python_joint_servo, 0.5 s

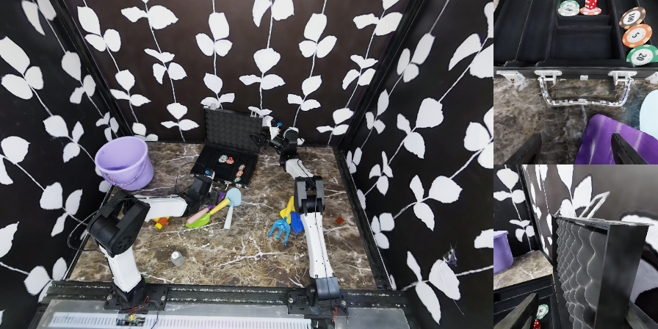R joints 6 160 132 36 -52 13, 673 -100 167, 53 84 9, 85 -52 -12, 74. L joints -32 106 54 6 -14 -12, 410 105 39, 70 -14 -70, -22 -97 -2, 69. Camera -124 -55 875, 64 0 -77, 2 -100 2
right.servo_j([0.112, 2.788, 2.303, 0.629, -0.900, 0.223])
right.gripper.move(0.074)
left.servo_j([-0.554, 1.851, 0.935, 0.110, -0.248, -0.210])
left.gripper.move(0.069)

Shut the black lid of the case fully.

right.servo_j([0.095, 2.685, 2.194, 0.617, -1.174, -0.073])
right.gripper.move(0.063)
left.servo_j([-0.567, 1.783, 0.932, 0.190, -0.274, -0.198])
left.gripper.move(0.070)
